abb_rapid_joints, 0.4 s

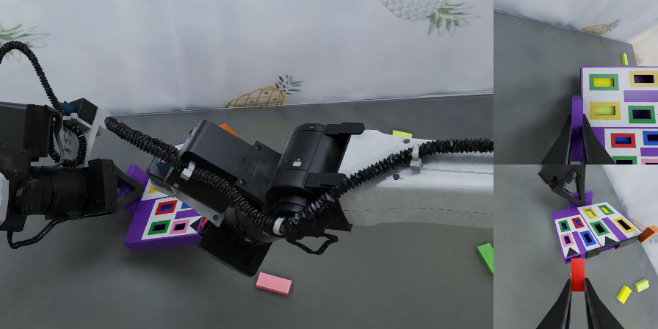R joints 65 96 74 -45 16 2, 205 27 141, 41 24 -88, 81 -53 24, 18. L joints -11 91 36 2 35 -14, 320 154 57, 39 -65 -66, -28 -76 58, 12. Camera -183 35 808, 58 -4 -81, -7 -100 0
T_ROB_R: MoveAbsJ [65.5,95.9,74.4,-44.7,15.9,2.0], vmax, fine, tool0;
T_ROB_R: g_MoveTo 17.7;
T_ROB_L: MoveAbsJ [-10.6,90.9,36.1,2.0,34.5,-14.1], vmax, fine, tool0;
T_ROB_L: g_MoveTo 12.0;

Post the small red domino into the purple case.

T_ROB_R: MoveAbsJ [66.8,99.6,76.0,-46.4,15.8,4.1], vmax, fine, tool0;
T_ROB_R: g_MoveTo 0.0;
T_ROB_L: MoveAbsJ [-10.6,90.9,36.1,2.0,33.9,-13.9], vmax, fine, tool0;
T_ROB_L: g_MoveTo 0.0;
